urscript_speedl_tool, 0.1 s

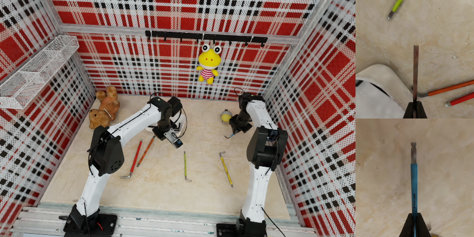R 344 732 498, 0 100 0, 62 0 -78, 5. L -39 692 435, 5 100 8, -75 9 -66, 3. Camera 802, 2 78 63, 100 -3 0

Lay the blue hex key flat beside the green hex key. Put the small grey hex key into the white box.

speedl(in_tool([-0.135, -0.007, 0.005, 0.01, -0.04, -0.38]), a=5) # right
rq_move(255) # right
speedl(in_tool([-0.099, -0.053, 0.004, 0.19, -0.07, -0.39]), a=5) # left
rq_move(255) # left
